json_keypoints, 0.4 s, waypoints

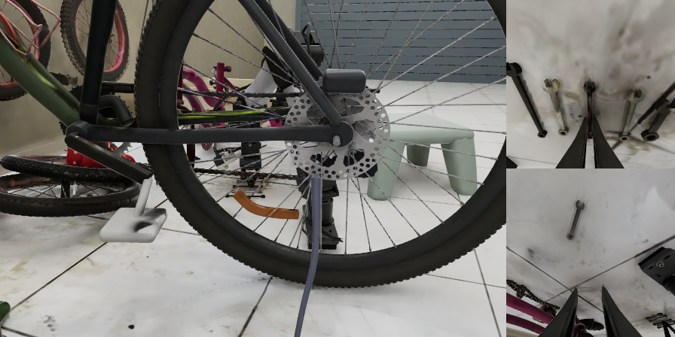R 83 -515 102, 7 3 -100, -59 81 -1, 30. L 182 22 15, -1 2 -100, 3 -100 -2, 6. Camera 118 1237 470, 4 -95 -32, -100 -5 0
{"right": {"points": [74.7, -519.2, 221.3, 97.3, -535.7, 101.9, 67.7, -494.9, 101.3]}, "left": {"points": [182.3, 19.1, 135.4, 182.0, 8.9, 15.1, 181.3, 34.8, 15.7]}}

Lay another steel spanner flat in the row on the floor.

{"right": {"points": [47.0, -565.9, 186.1, 57.0, -587.3, 65.8, 41.7, -539.4, 66.5]}, "left": {"points": [177.9, 15.2, 126.7, 176.3, 7.1, 6.6, 176.2, 27.1, 6.9]}}
